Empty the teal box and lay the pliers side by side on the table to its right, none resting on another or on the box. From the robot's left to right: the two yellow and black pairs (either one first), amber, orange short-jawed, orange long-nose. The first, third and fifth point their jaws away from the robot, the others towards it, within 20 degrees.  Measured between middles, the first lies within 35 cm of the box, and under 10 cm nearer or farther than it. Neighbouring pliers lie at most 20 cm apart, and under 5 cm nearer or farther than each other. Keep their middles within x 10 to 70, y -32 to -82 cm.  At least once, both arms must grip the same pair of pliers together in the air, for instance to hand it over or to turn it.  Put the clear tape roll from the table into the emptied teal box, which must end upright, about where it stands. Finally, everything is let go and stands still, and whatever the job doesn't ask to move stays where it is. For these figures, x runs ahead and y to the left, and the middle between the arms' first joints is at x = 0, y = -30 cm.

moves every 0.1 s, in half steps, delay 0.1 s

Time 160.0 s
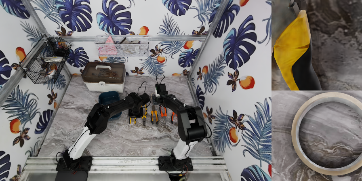C552 R542702386494584555599499513032 L501717355496600503600504497013

L506502498
L506500498
L506500498
L504500498
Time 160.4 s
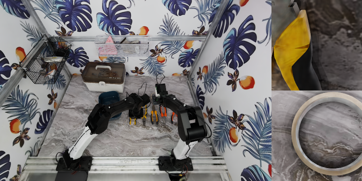C552 R542702386494584555599499513032 L501718355496600502600504498013

L504500498
hold
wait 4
R487508517 L500502500500500500514
R475516534500502502500 L500502500500500500513
